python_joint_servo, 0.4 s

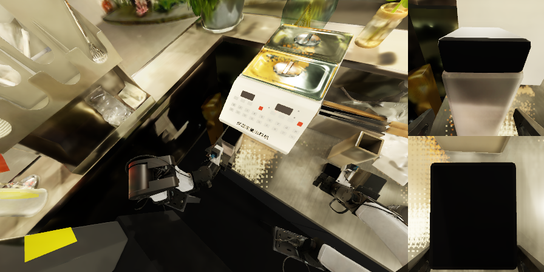R joints -19 84 31 -10 0 0, 282 -405 15, 42 -14 -89, -33 -94 -1, 94. L joints -56 103 16 80 -40 -5, 290 76 120, 96 -27 -9, -27 -96 1, 94. Camera 62 4 734, 39 28 -88, 31 -94 -16
right.servo_j([-0.331, 1.471, 0.542, -0.180, 0.003, 0.004])
right.gripper.move(0.094)
left.servo_j([-0.975, 1.805, 0.284, 1.397, -0.694, -0.095])
left.gripper.move(0.094)

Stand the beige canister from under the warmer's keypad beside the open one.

right.servo_j([-0.328, 1.305, 0.572, -0.334, 0.002, -0.001])
right.gripper.move(0.095)
left.servo_j([-0.898, 1.871, 0.395, 1.346, -0.591, -0.094])
left.gripper.move(0.095)
